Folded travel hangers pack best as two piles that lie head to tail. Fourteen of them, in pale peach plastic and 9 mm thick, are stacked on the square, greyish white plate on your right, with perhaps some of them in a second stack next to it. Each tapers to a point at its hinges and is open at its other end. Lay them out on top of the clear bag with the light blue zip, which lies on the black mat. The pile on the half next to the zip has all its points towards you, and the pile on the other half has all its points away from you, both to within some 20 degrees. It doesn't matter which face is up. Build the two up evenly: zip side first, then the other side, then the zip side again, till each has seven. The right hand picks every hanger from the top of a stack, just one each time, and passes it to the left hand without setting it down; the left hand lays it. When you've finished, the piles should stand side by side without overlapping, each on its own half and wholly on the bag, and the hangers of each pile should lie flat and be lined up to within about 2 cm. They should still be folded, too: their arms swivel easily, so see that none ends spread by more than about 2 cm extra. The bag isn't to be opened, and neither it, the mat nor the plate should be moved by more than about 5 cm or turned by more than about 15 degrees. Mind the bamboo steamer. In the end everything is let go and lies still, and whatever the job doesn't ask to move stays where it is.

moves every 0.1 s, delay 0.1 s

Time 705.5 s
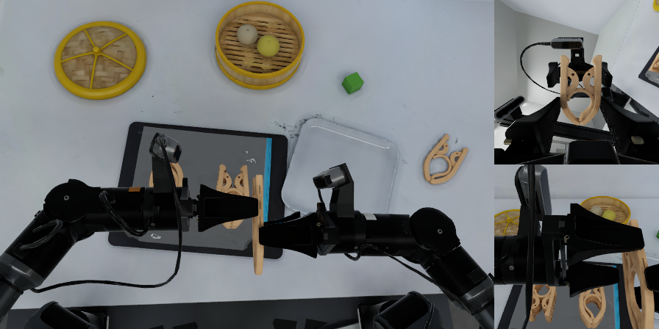C569 R509640278400499496498597526068 L509638287600504503496597524094

R500501501500500499490 L507501504
L504501504
R500501501500500499504 L502500503
L501500503500499500463
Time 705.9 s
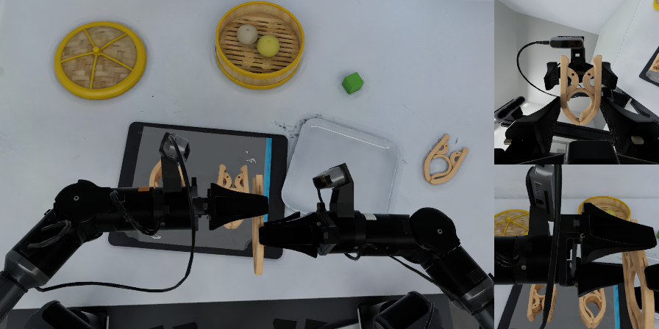C569 R509640278400499496498597525068 L511638287600504505495597523094

R500501500501500500490 L501500502500499500463
L501500502500499500478
R500501500501500499504 L500500502500499500495
L500500502500499500495
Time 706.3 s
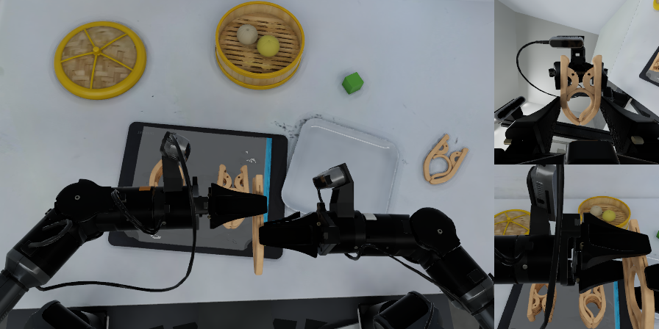C569 R509640278400499496498597525068 L511638287600504505495597523063

L500500502500499500495
R500501500500500500518 L500501502500499500505
R500501500500500500518
R504501500500500500511 L496500500
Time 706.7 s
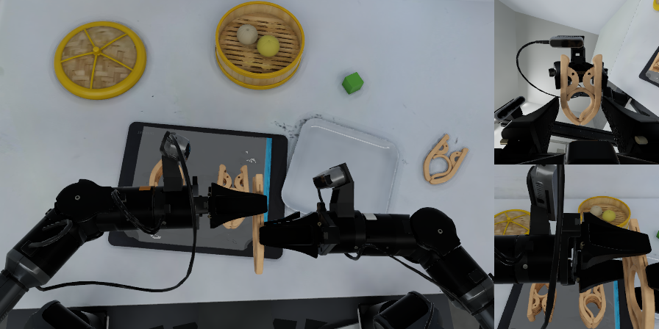C569 R509640278400499496498597525079 L511638288600504506495597523063

R508501500 L492500498
R519509506498505496500 L486502499500500502500
R527517511496509493500 L481503498499501504500
R523517508496508494500 L484504496499501504500
